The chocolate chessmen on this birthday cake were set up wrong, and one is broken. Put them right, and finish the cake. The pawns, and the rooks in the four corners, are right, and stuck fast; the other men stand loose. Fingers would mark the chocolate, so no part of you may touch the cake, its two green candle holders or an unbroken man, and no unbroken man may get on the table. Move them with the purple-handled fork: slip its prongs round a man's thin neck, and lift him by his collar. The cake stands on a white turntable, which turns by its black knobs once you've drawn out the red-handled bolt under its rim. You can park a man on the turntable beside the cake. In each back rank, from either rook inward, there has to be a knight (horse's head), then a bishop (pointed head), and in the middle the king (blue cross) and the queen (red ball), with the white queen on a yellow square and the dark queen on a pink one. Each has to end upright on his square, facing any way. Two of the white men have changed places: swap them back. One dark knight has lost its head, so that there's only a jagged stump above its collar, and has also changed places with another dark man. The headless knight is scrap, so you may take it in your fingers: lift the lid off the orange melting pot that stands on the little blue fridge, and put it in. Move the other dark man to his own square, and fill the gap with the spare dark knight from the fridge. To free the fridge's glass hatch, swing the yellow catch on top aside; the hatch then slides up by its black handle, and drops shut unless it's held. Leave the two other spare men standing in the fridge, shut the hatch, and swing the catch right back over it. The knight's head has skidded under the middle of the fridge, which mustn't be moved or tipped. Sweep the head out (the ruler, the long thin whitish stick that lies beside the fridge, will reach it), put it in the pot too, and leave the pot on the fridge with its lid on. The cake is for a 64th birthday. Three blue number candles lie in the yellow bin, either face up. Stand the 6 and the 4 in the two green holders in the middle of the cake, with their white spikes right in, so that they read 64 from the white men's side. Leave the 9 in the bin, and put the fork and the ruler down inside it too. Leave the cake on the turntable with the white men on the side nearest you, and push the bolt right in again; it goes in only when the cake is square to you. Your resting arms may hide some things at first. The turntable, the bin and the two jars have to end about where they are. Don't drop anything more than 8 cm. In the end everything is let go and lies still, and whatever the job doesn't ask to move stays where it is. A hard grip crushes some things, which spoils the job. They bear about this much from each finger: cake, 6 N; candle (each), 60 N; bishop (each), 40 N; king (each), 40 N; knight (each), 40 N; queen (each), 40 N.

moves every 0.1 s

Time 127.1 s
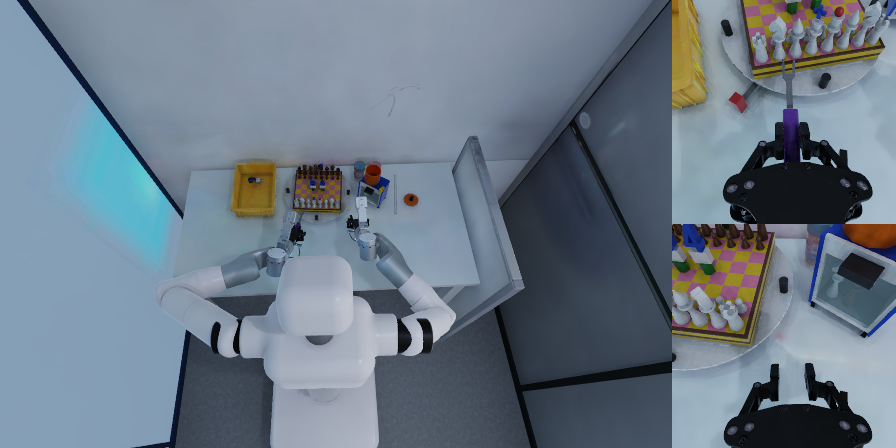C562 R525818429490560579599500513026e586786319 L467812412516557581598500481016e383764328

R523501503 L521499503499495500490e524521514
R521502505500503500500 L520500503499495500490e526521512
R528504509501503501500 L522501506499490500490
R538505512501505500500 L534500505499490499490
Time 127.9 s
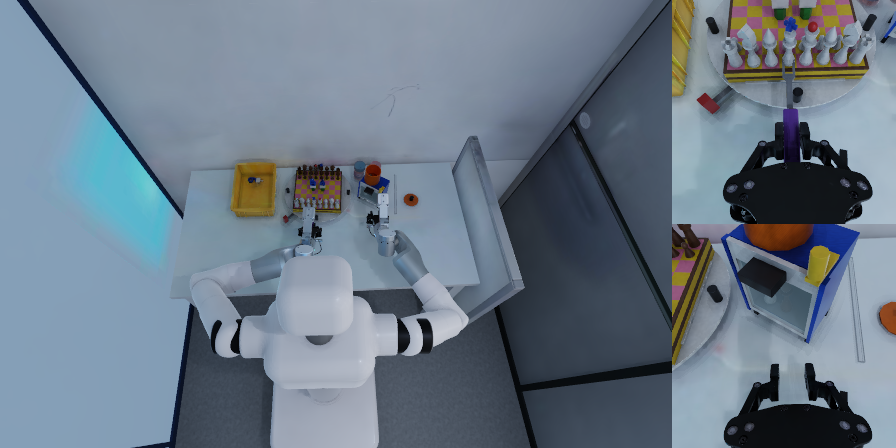C562 R546821436496559581600500505026e593782317 L480813415504559581600500496016e401775338

R522502512501503500500
R521503512500503500500e498501502
R525505517501503500500e498500504
R529507518501504500500 Le501505496
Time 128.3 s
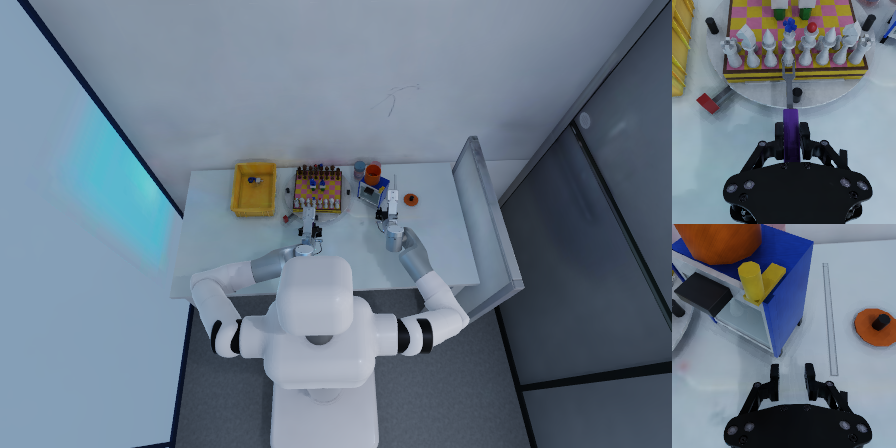C562 R556823441499558581600500501026e594781318 L480812415504558581600500496016e401775338

R519504513500503500500 Le501506496
R517501511501503500500
R515501511
R514503510500502500500
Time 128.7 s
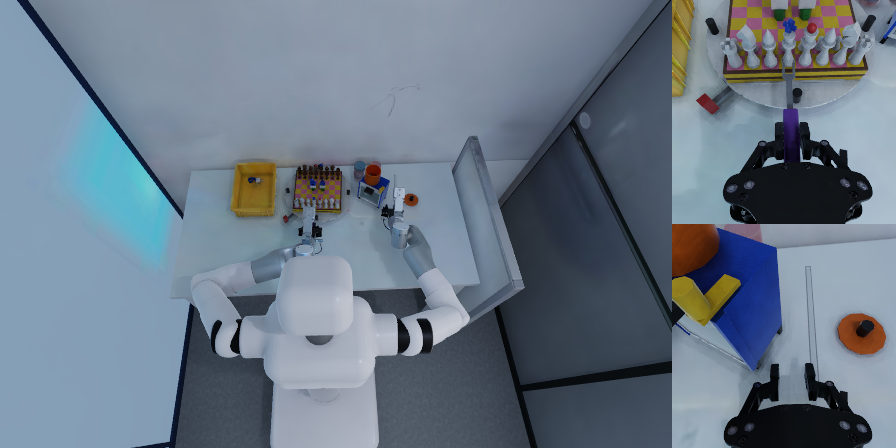C562 R562825445502558581600500497026e594780319 L480812415504559581600500496016e401776337

R513501509
R509501508
R507500507501501500500
R507500506
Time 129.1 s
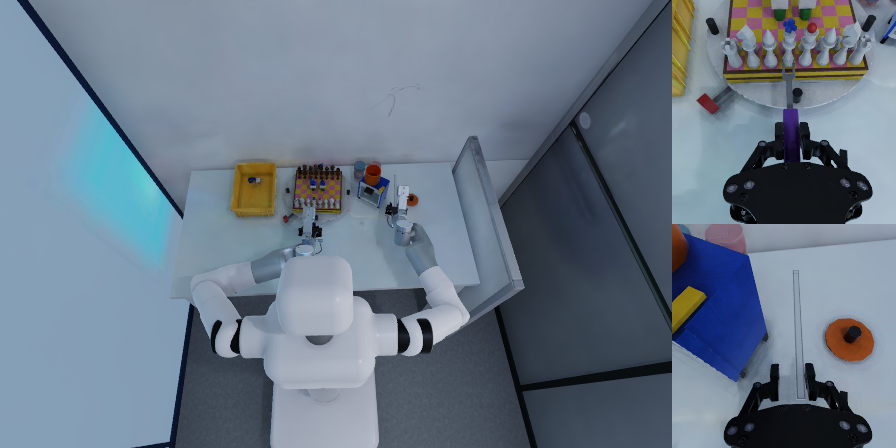C562 R566826448503558581600500496026e594780321 L480812415503559581600500496016e402776337

R505501505
R506501505500501500500 Le501505496
R506501505 Le502506495
R502500504
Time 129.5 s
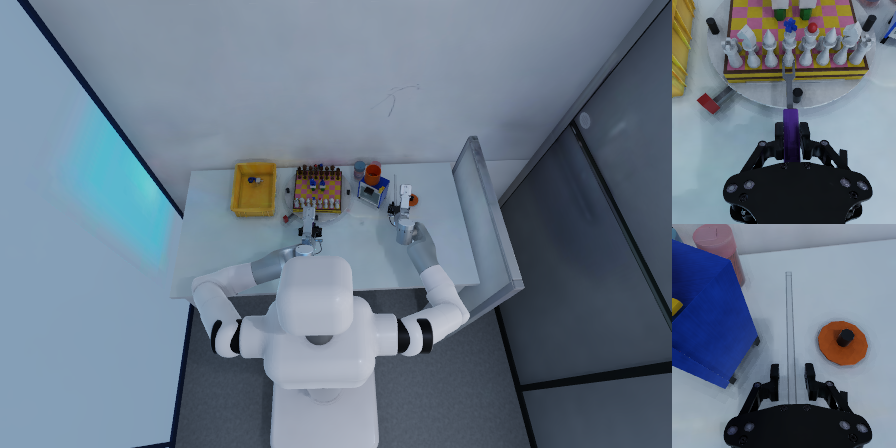C562 R569826449504558581600500495026e594779321 L480812415503559581600500496016e402777336

R499500502
R498500501
R498500501
R498500501
R498500501
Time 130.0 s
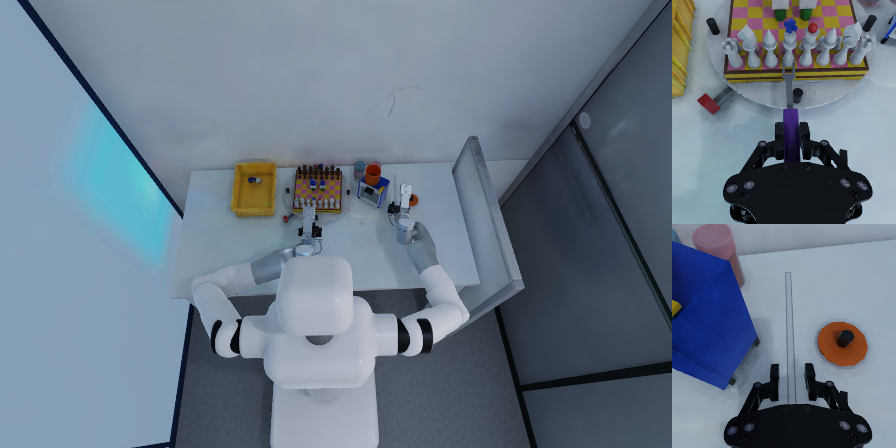C562 R569826450504558581600500495026e594779322 L480812415503559581600500496016e402777336

hold
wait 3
L501499508
L501499516
L500498519
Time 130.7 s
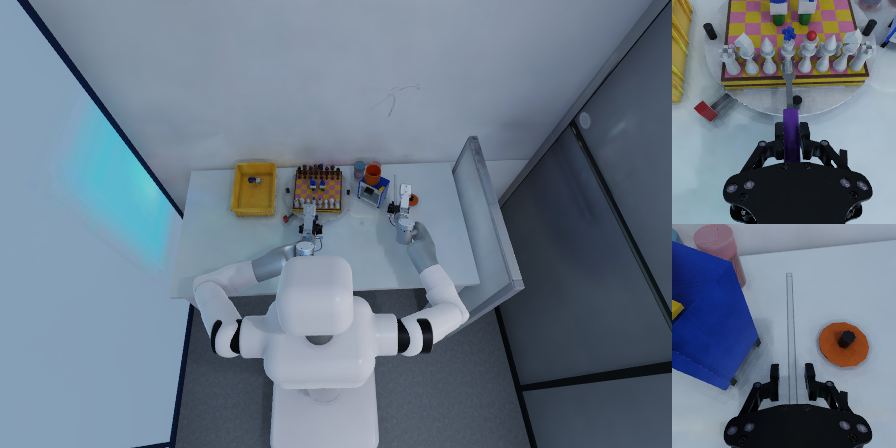C562 R569826450504558581600500495026e594779322 L480812419504559581600500495016e403777337

L500499517
L500499511
L500499507
L501495504
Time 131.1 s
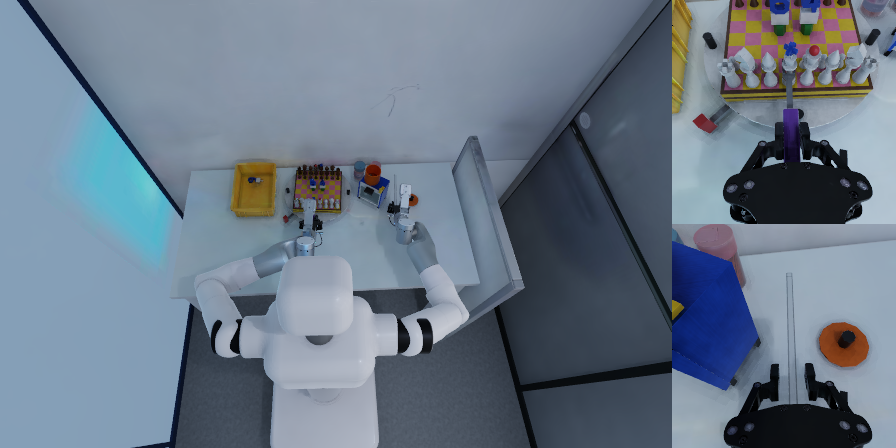C562 R569826450504558581600500495026e594779322 L480812423504559581600500496016e404777339

L500491502e502503498
L499489501e501503498
L500491499
L500494497
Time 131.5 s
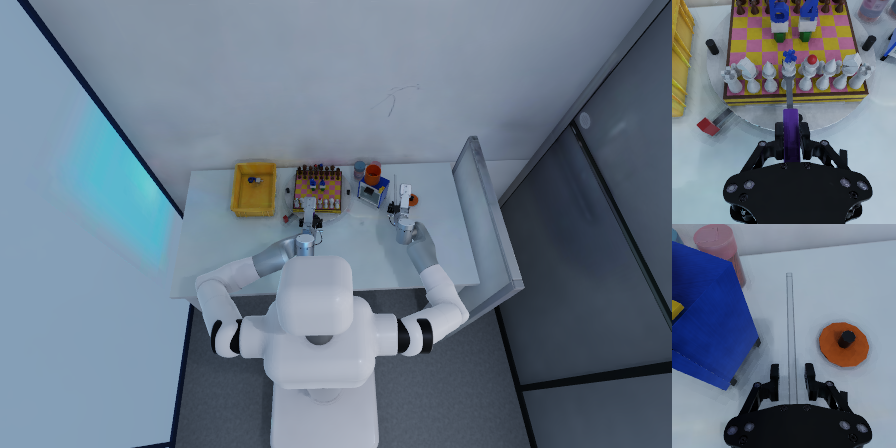C562 R569826450504558581600500495026e594779322 L480809423504559581600500496016e405777338

L500496495
L498498484
L496500475
L498501480
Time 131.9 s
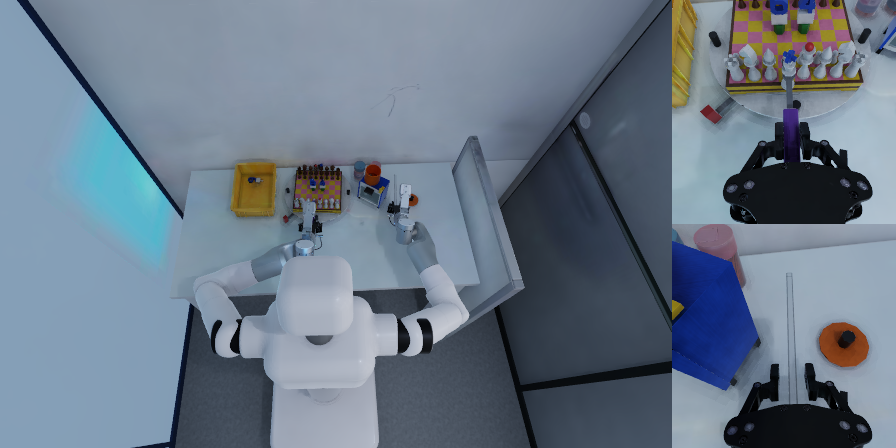C562 R569826450504558581600500495026e594779322 L480808417504559581600500495016e403778336

L492502490500502500490e488503487
L485502495500504500490e481499485
L483503496500504500490
L490500498
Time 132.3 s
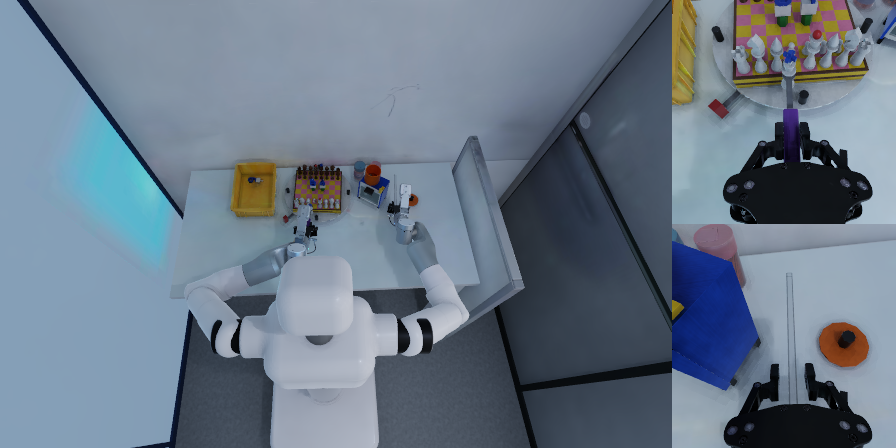C562 R569826450504558581600500495026e594779322 L476809414508558581600500491016e397777332

L493500499500501500490
L494500499500502500490
L491501498500502500490
L492501498500502500490
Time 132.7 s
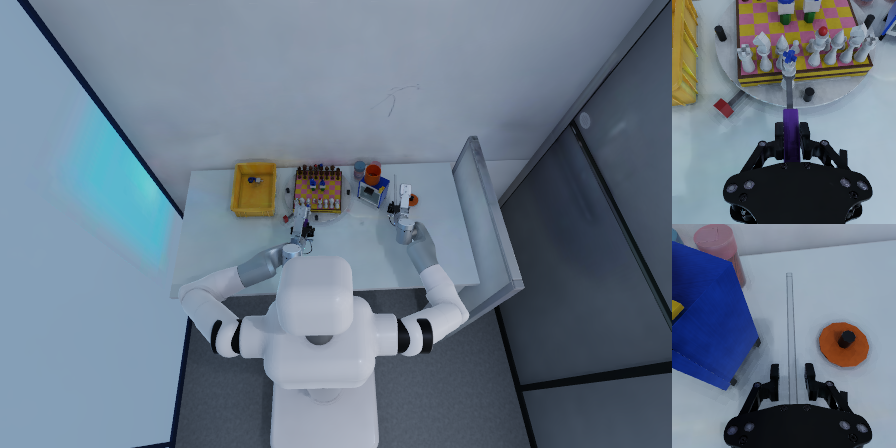C562 R569826450504558581600500495026e594779322 L473809414510558581599500488016e393776330

L492500498500502500490
L492500498500502500490
L494500499
L497500500e499503496
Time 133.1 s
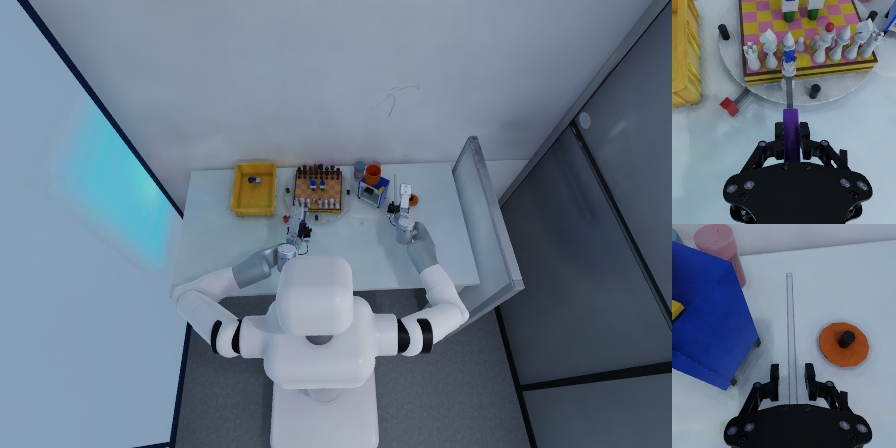C562 R569826450504558581600500495026e594779322 L471810413512558580599500486016e390774328

Le501504497
hold
hold
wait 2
L501509500
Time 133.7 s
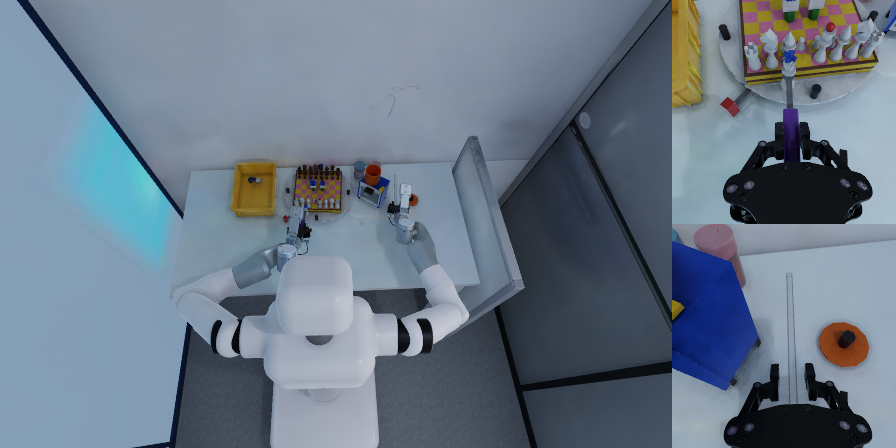C562 R569826450504558581600500495026e594779322 L471810414512558581599500486016e391775327

L501517500
L500520499
L499514500
L500510500
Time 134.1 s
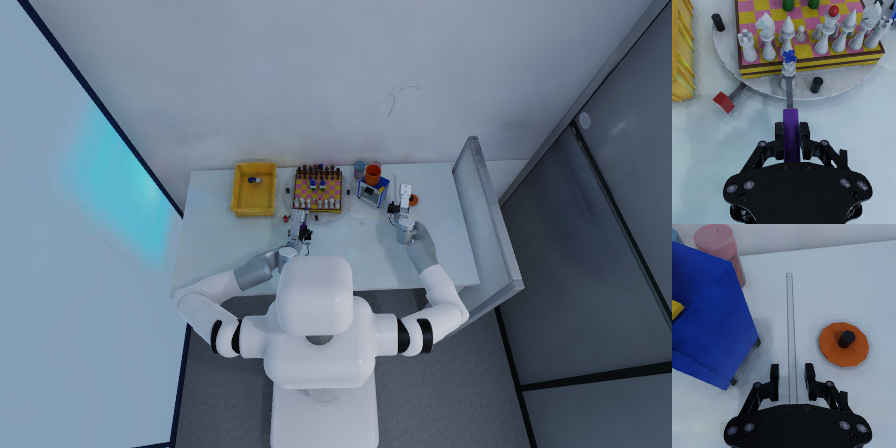C562 R569826450504558581600500495026e594779322 L471815414512558580599500485016e391776326

L499508500
L500506500
L499505500
L499506499
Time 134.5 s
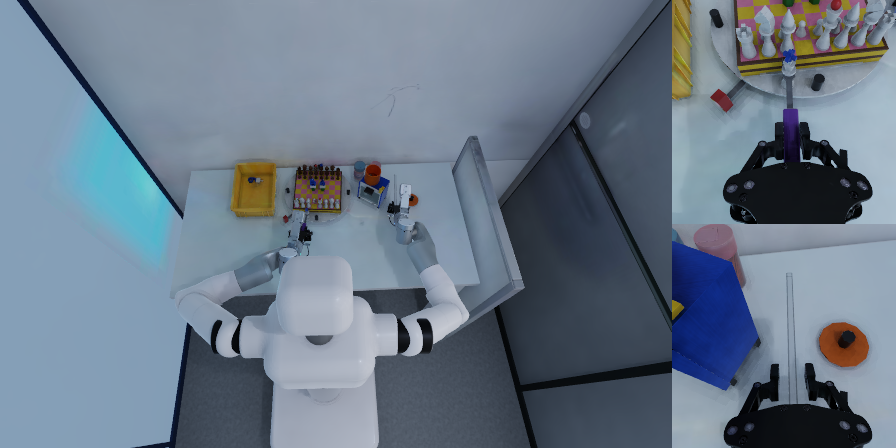C562 R569826450504558581600500495026e594779322 L471817414512558580599500485016e391777326

L499505496
L498503493
L497501492e498504491
L496501493e498505491
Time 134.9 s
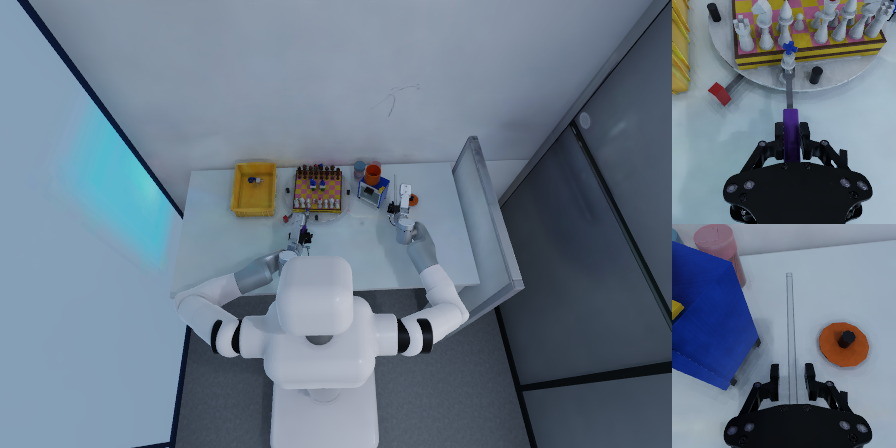C562 R569826450504558581600500495026e594779322 L472818411513558580599499485016e391778324

L496502493
L496501496
L497500499
L497500500
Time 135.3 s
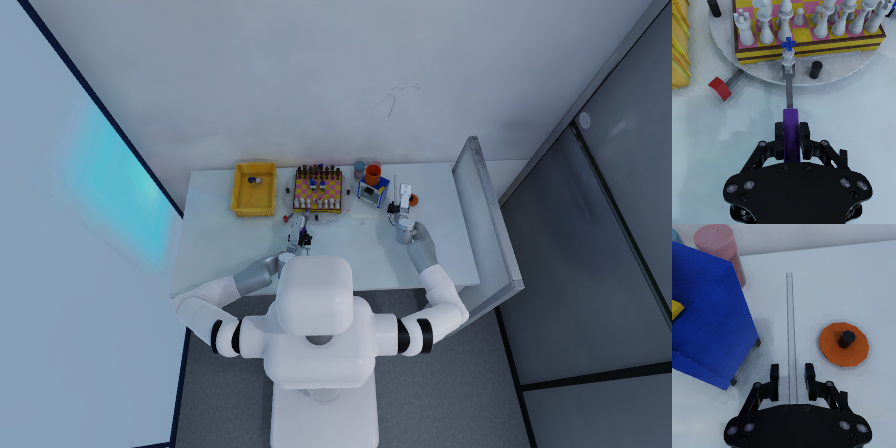C562 R569826450504558581600500495026e594779322 L471818410513558580599499485016e391778323

L497500500
L497501500
L497501500
hold
hold
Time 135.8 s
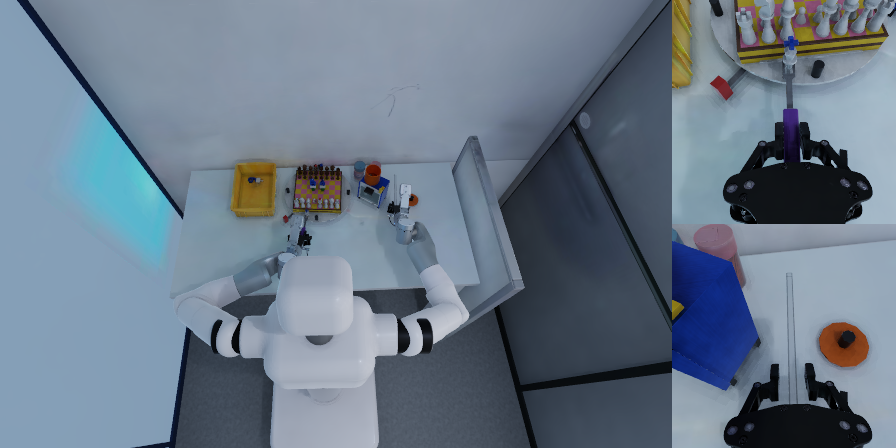C562 R569826450504558581600500495026e594779322 L471818410512558580599500485016e390778322

hold
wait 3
L500501496
L500502492
L498502479
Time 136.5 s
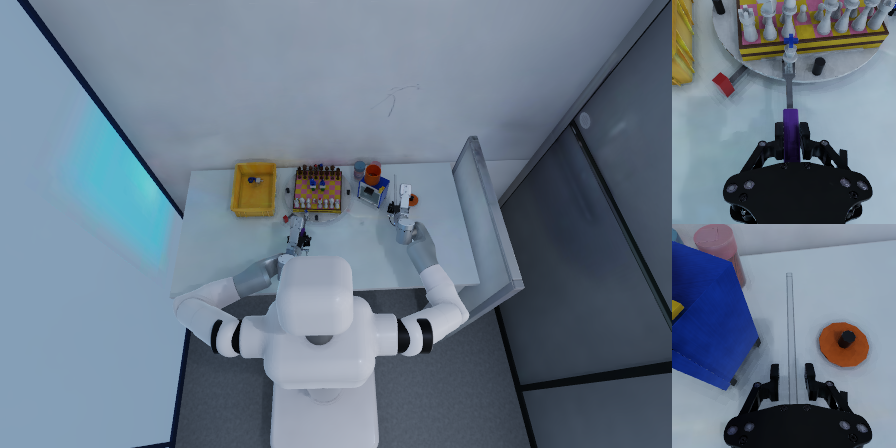C562 R569826450504558581600500495026e594779322 L470818407512558581599500486016e390779321

L496501469
L506497478
L517494490499499500490
L524491508e526519509
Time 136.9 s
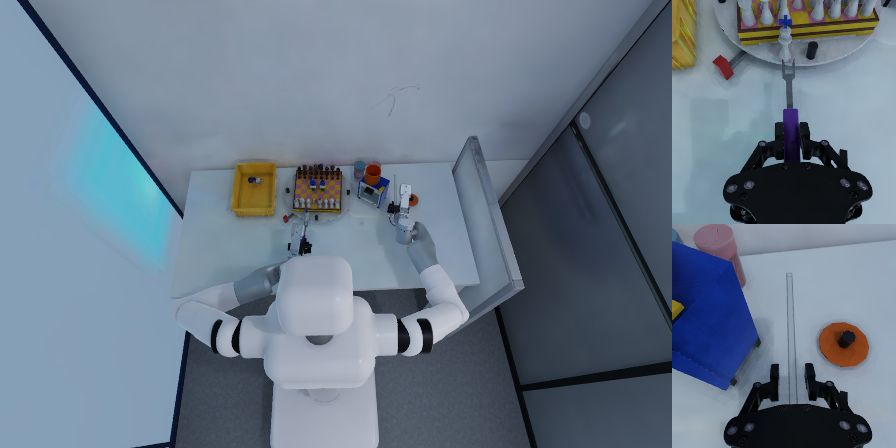C562 R569826450504558581600500495026e594779322 L473817401510559580599500487016e391780320

L524491519e527517512
L516493522
L509496513
L508496511
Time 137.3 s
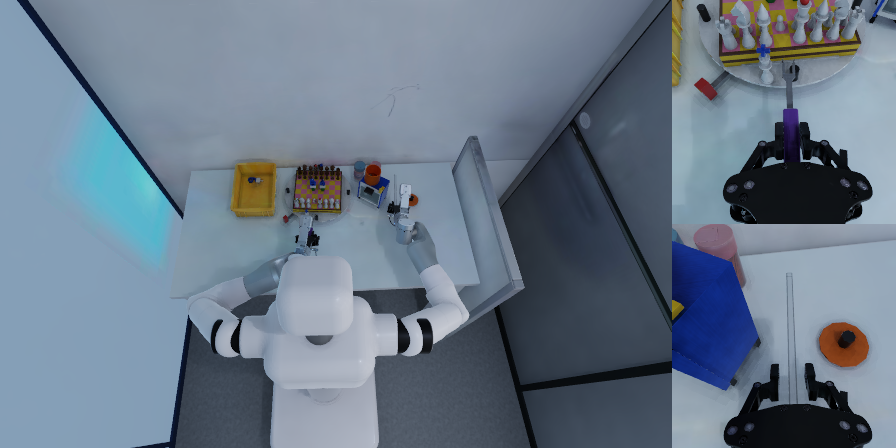C562 R569826450504558581600500495026e594779322 L479814408510559580599500487016e399784324

L509497511500499500490
L509495512e516509504
L508497509e514509501
L507499506
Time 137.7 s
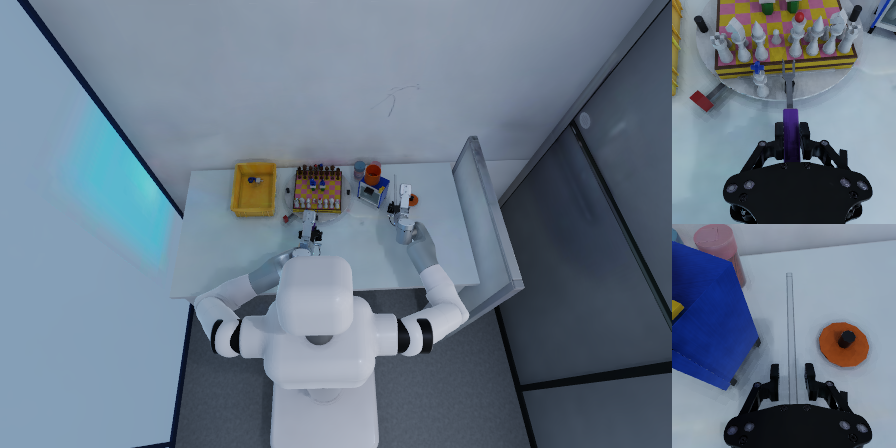C562 R569826450504558581600500495026e594779322 L481813412509558581599500489016e403787326

L507499505
L506498506
L507498507
L507498506e512507499
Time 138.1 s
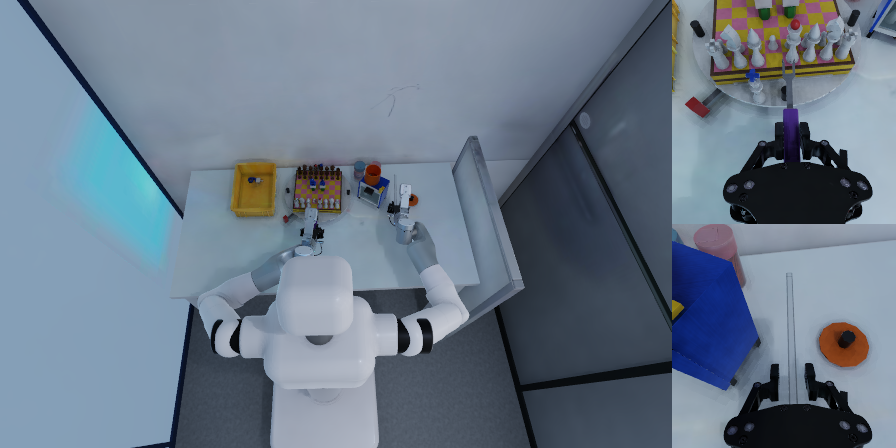C562 R569826450504558582600500495026e594779322 L483812414509558581599500489016e406787327

L505498504e511508496
L503501500
L502502500
L503501499
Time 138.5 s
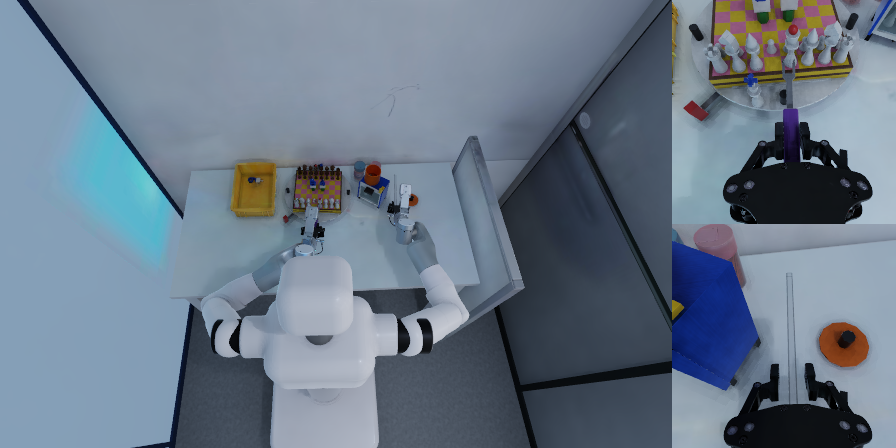C562 R569826450504558582600500495026e594779322 L483812415509558581599500489016e408789326

L503501499
L503500499
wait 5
L502501509
L503501517
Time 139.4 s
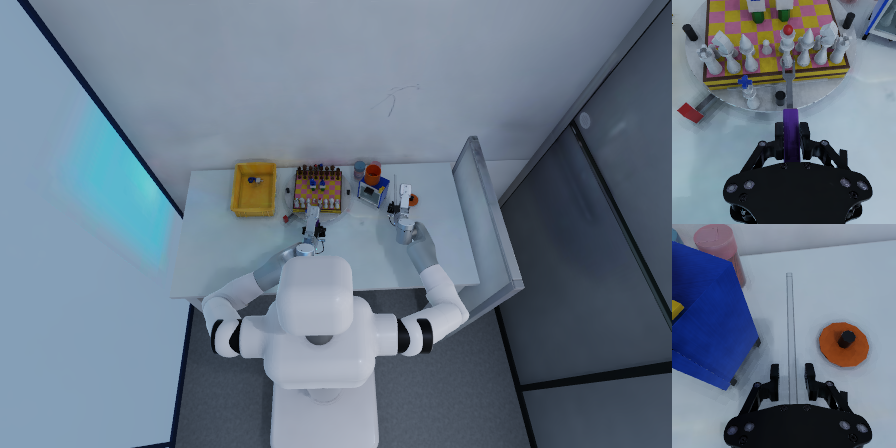C562 R569826450504558582600500495026e594779322 L485813417510559580599500488016e409789327

L502499519
L501498517e511502504
L500498512e510504501
L499500507
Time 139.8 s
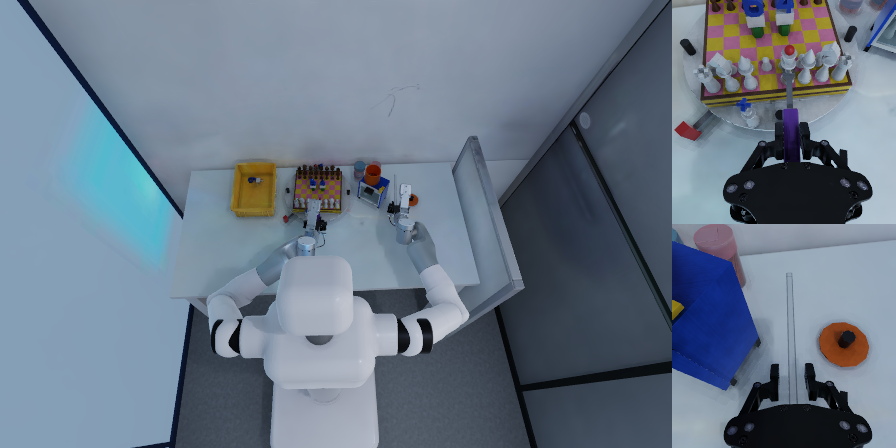C562 R569826450504558582600500495026e594779322 L485812422510558581599500488016e412789329

L499497503
L499492502
L499489502
L499488501e508504498
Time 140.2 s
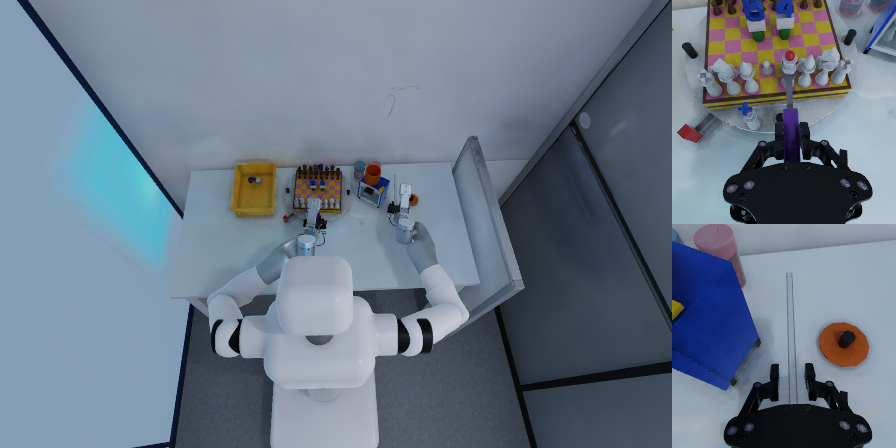C562 R569826450504558582600500495026e594779322 L485810423510559580599500488016e413789329

L499492498e507507494
L499497495
L497499488
L496499484
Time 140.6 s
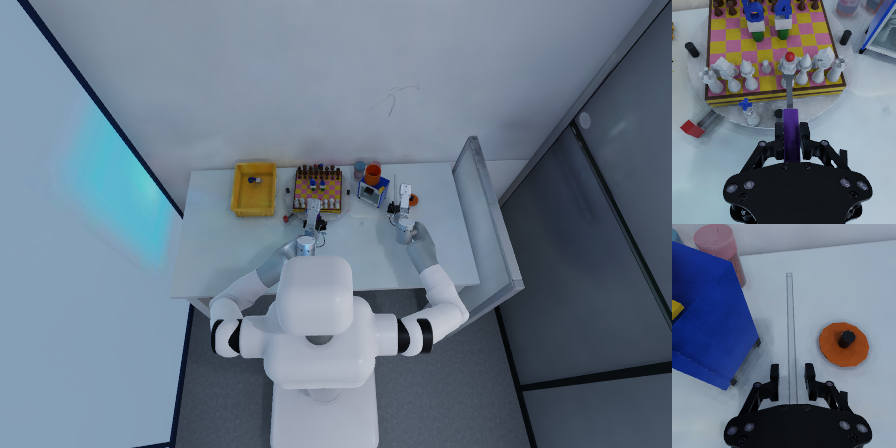C562 R569826450504558582600500495026e594779322 L485808420510559580599499488016e414792326

L495500484
L496500487e504510484
L497500492e508510486
L497501496499498499490
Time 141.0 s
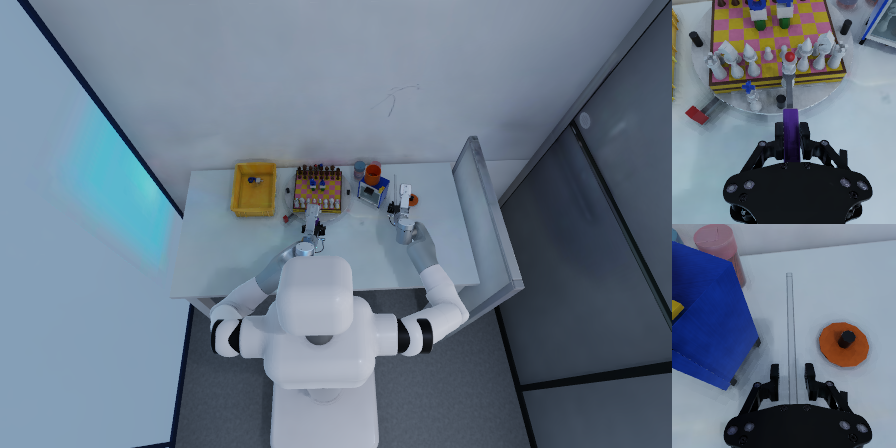C562 R569826450504558582600500495026e594779322 L484809415510559580599500488016e414794321

L493499500500496500490
L491498501500496500490
L491499500500496500490e509508489
L491499500501496500490e512509487
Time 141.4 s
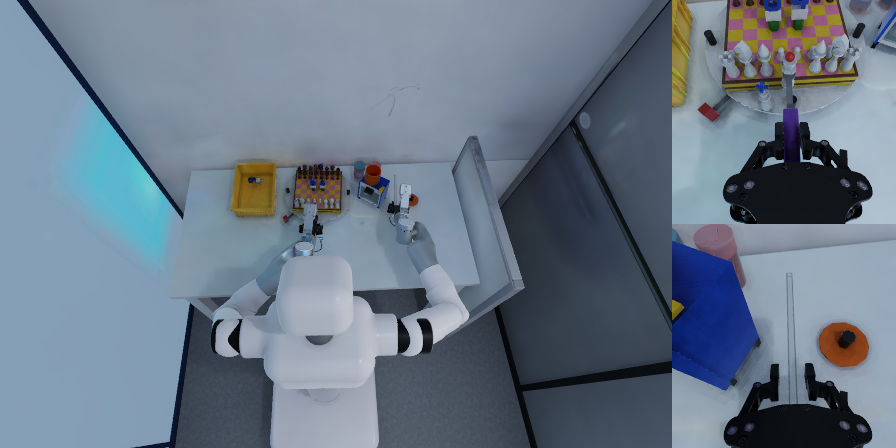C562 R569826450504558582600500495026e594779322 L481808415505558581600500493016e416796319

L495501499500497499490
L497500500
L498499500
hold
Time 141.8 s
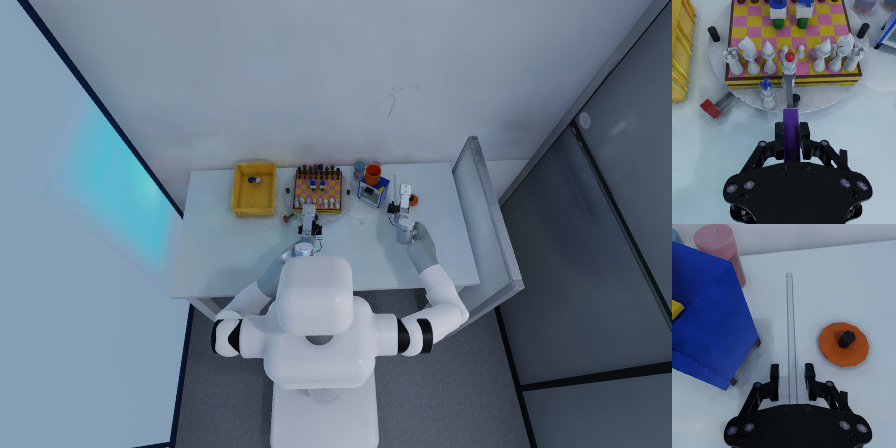C562 R569826450504558582600500495026e594779322 L480809415504558581600500495016e418797317

hold
L499499500
L499499500
L499499500
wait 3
L500500507
L501501514
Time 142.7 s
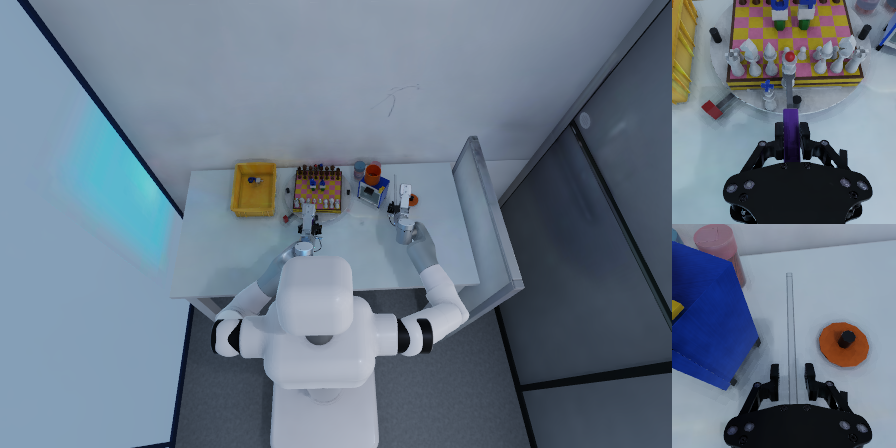C562 R569826450504558582600500495026e594779322 L480809417504558581600500495016e419797317

L501501517
L502501517e514502503
L502502513e515504499
L501505506
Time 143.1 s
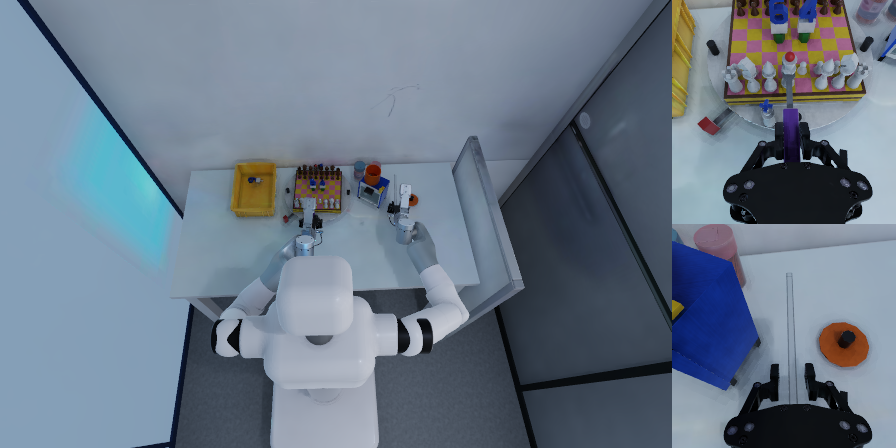C562 R569826450504558582600500495026e594779322 L480809422504558581600500495016e422798319

L500506503
L500505502
L500504501e506503495
L500504500e507504493
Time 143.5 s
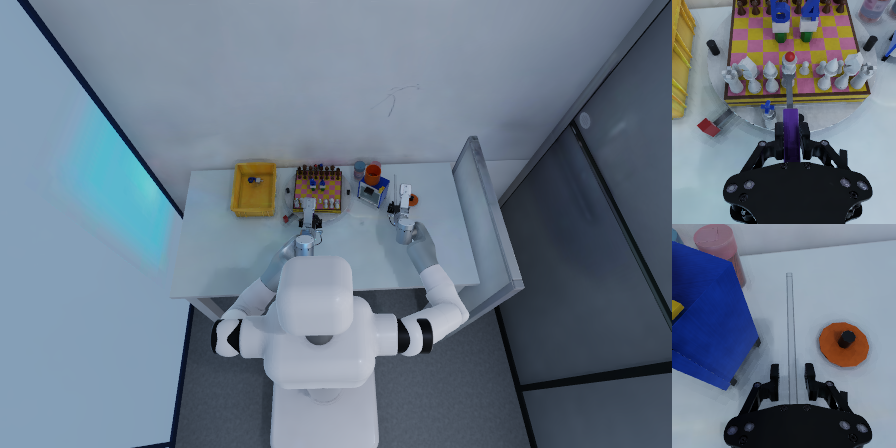C562 R569826450504558582600500495026e594779322 L480810423504558581600500495016e423798318

L501507498
L500506499
L500504497
L500503494
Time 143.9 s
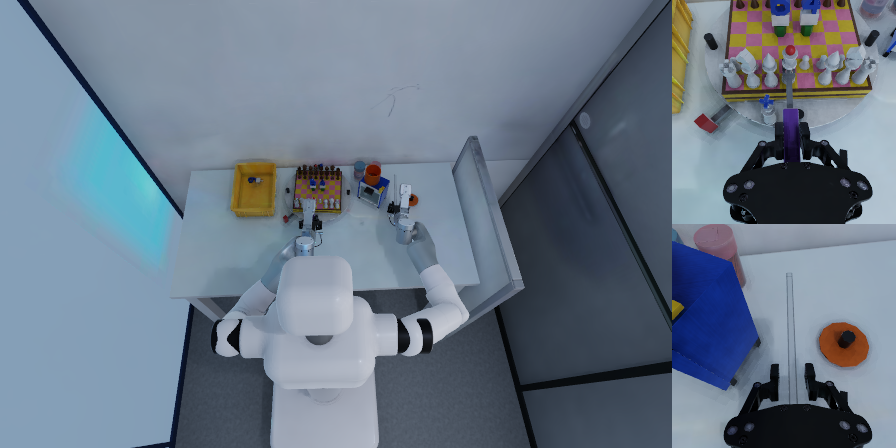C562 R569826450504558582600500495026e594779322 L480812422504558581600500495016e424799316

L500501492e504504490
L499500492e505505489
L502501494
L501501498
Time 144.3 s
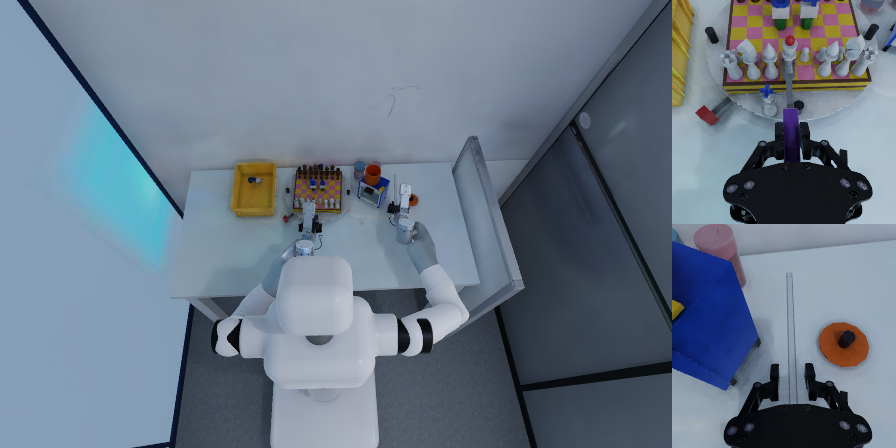C562 R569826450504558582600500495026e594779322 L480812419504558581600500496016e425800313

hold
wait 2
L500500498
L499500496
L499495485
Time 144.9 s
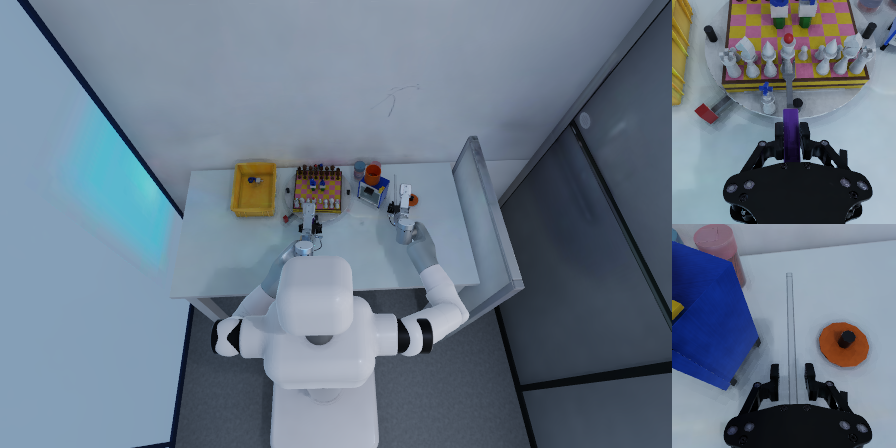C562 R569826450504558582600500495026e594779322 L480812418504558581600500495016e424801312

L498489474
L498478470500502500490
L497469471500504500490e509506481
L484479481500504500490e495503481
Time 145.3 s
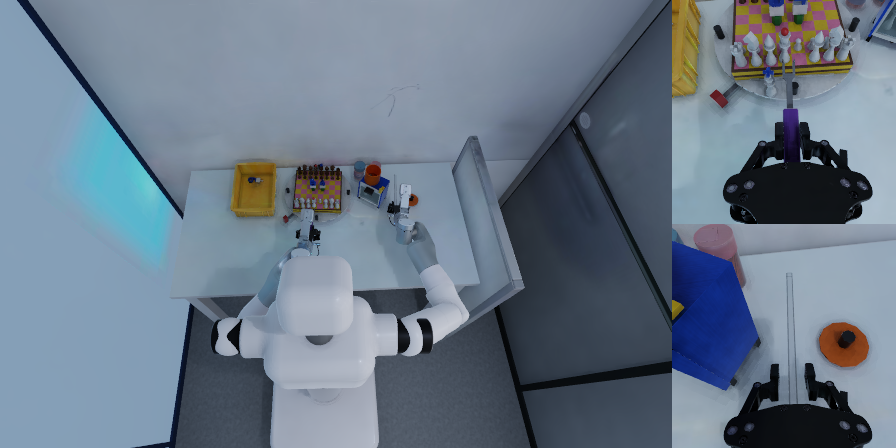C562 R569826450504558582600500495026e594779322 L478803407507558581600500491016e424802305

L474494489500503499490
L476515493500502500490
L487526494500502500490
L494529494
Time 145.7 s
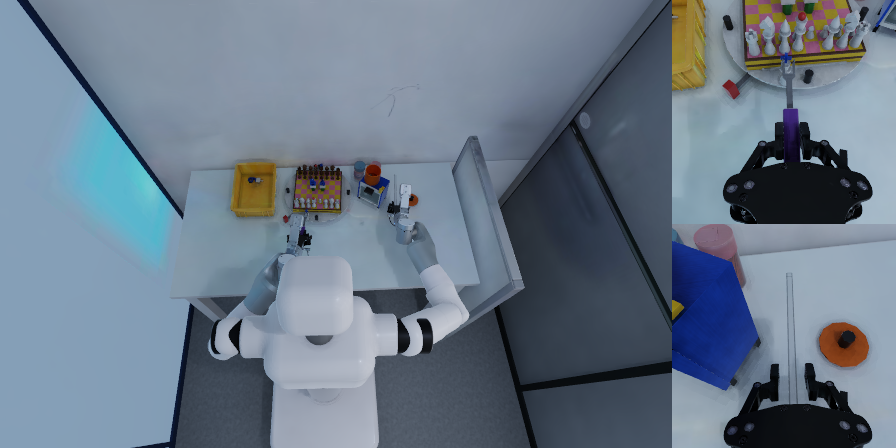C562 R569826450504558582600500495026e594779322 L471808404510558581599499488016e413800299

L496519497499502501490
L498516498e486495499
L498515500
L499515499
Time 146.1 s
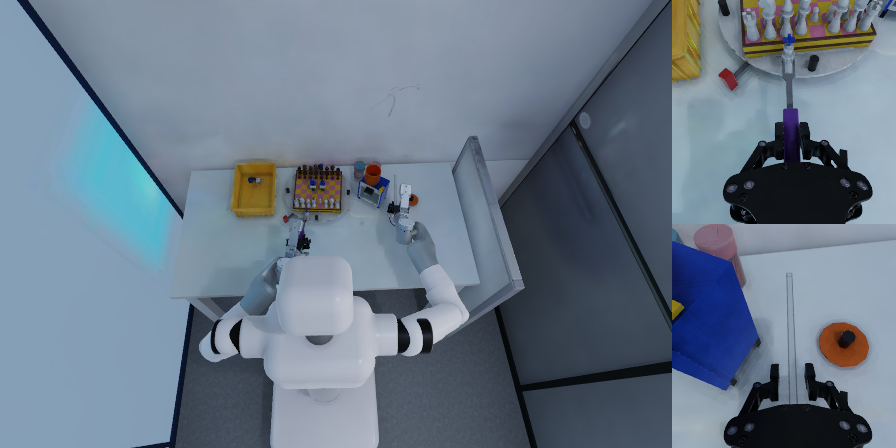C562 R569826450504558582600500495026e594779322 L470814403511558581599500487016e408798297

L499512500500501500490
L499511499
L498510499
L500508499
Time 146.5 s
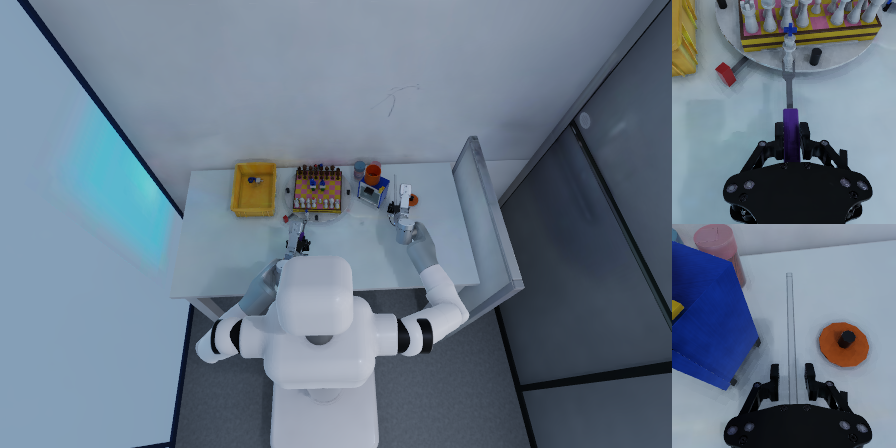C562 R569826450504558582600500495026e594779322 L470817403512558581599500486016e406797296

L500505503
L501502506
L502500507
L502500504
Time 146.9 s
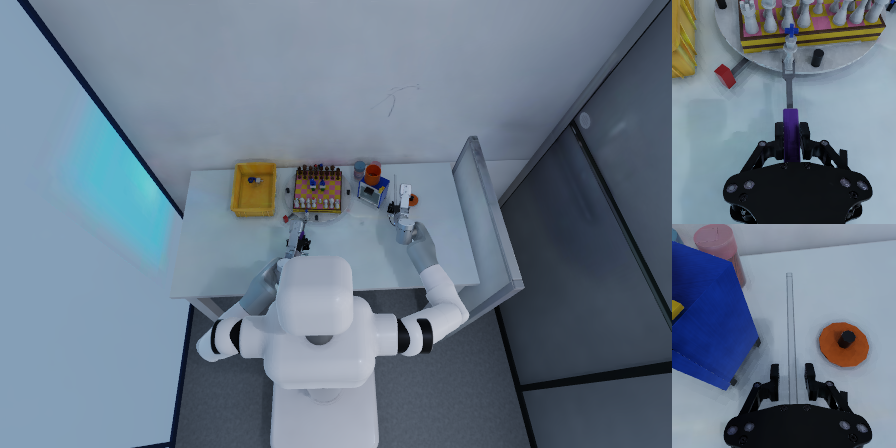C562 R569826450504558582600500495026e594779322 L470818405511558581599500486016e407798298

hold
hold
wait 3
L502501505
L503501510
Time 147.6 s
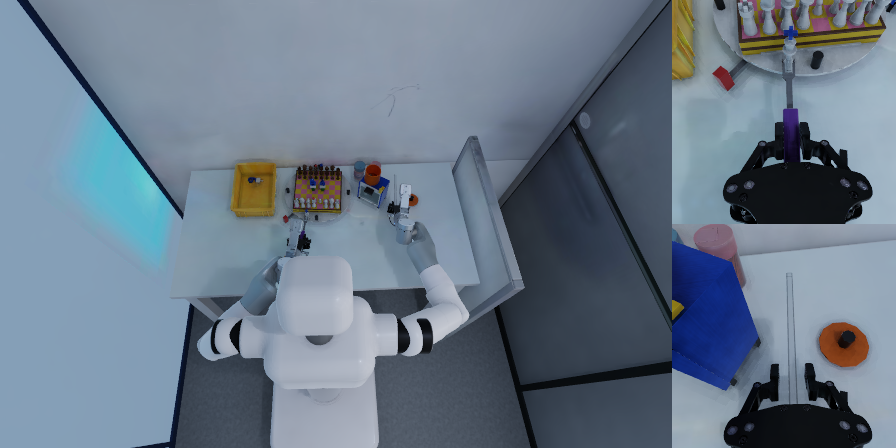C562 R569826450504558582600500495026e594779322 L470818406512558580599500486016e408798299

L503501511
L501500506
L501500504
L501500506
